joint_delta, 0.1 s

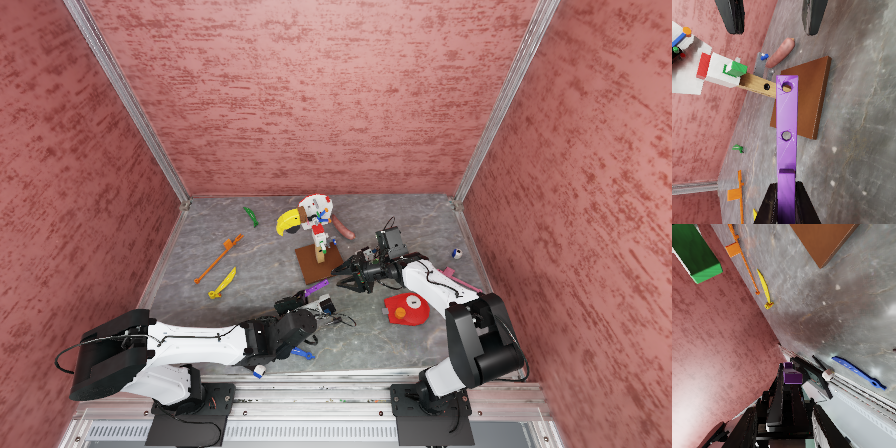R joints 18 87 52 -20 -58 65, 275 -67 168, 3 89 -46, -43 -40 -81, 34. L joints -69 84 36 5 -51 27, 236 34 133, 88 -18 -43, -47 -38 -80, 9. Camera -124 -60 889, 64 0 -77, 0 -100 0

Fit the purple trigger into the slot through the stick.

R503502507483491498499 L499500509511488506491
